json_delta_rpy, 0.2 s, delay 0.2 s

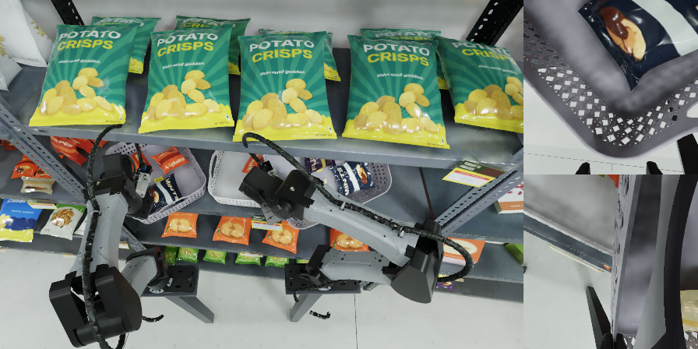R 155 -114 177, 46 -3 -89, 33 -92 20, 3. L 181 301 116, 29 21 -93, -16 -95 -26, 35. Camera -197 -61 865, 55 0 -84, -1 -100 -1

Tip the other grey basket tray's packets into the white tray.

{"right": {"position": {"x": 6.0, "y": 19.5, "z": 3.4}, "rotation": {"roll": 0.7, "pitch": -1.3, "yaw": -0.9}, "grip": 0.00}, "left": {"grip": 0.39}}
